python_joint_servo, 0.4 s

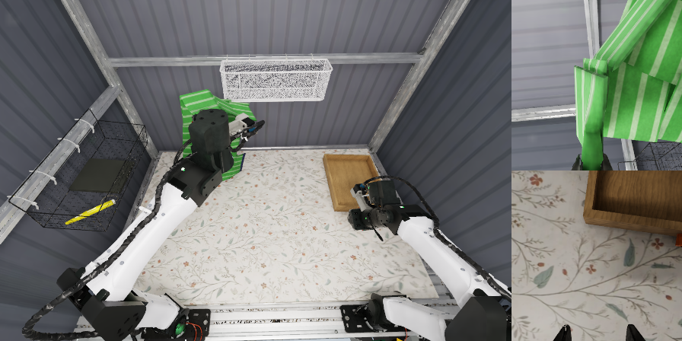R joints 1 71 49 -43 -1 -4, 283 -298 103, 42 3 -91, 8 -100 0, 37. L joints -34 86 95 -13 -52 92, 413 188 466, 95 32 -3, -6 7 -100, 12. Camera -54 60 794, 64 -1 -77, -2 -100 -1
right.servo_j([0.019, 1.235, 0.849, -0.754, -0.021, -0.068])
right.gripper.move(0.037)
left.servo_j([-0.595, 1.497, 1.660, -0.221, -0.913, 1.608])
left.gripper.move(0.012)

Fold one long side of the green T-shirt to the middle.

right.gripper.move(0.038)
left.servo_j([-0.730, 1.506, 1.656, -0.698, -1.060, 1.081])
left.gripper.move(0.000)
